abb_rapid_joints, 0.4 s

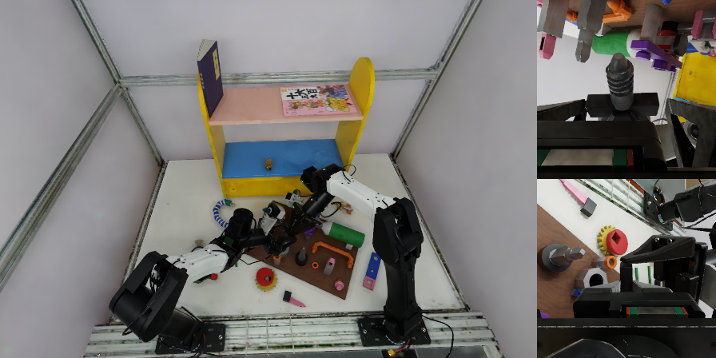R joints 29 119 100 -79 -51 10, 270 -13 149, -43 64 -63, -5 68 73, 14. L joints -34 87 35 28 37 0, 269 0 148, 28 -91 -32, 91 36 -23, 73. Camera -118 62 877, 65 -1 -76, -3 -100 -2
T_ROB_R: MoveAbsJ [28.5,119.0,100.4,-78.6,-50.7,10.4], vmax, fine, tool0;
T_ROB_R: g_MoveTo 14.2;
T_ROB_L: MoveAbsJ [-33.9,86.7,35.2,28.1,37.0,-0.4], vmax, fine, tool0;
T_ROB_L: g_MoveTo 72.8;

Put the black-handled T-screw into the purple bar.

T_ROB_R: MoveAbsJ [28.2,119.6,101.1,-79.3,-50.8,7.6], vmax, fine, tool0;
T_ROB_R: g_MoveTo 0.0;
T_ROB_L: MoveAbsJ [-32.1,83.9,34.1,25.1,39.2,0.6], vmax, fine, tool0;
T_ROB_L: g_MoveTo 73.4;
